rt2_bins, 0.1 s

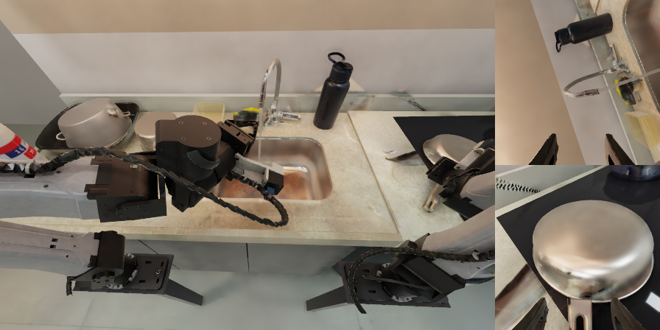R 291 -569 226, 70 -56 -45, -65 -76 -6, 62. L 219 16 427, 85 -47 -22, -6 33 -94, 44. Camera -83 1 712, 61 4 -79, 4 -100 -2

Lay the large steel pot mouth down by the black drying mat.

0 126 130 134 128 128 128 86 128 128 128 128 128 128 134
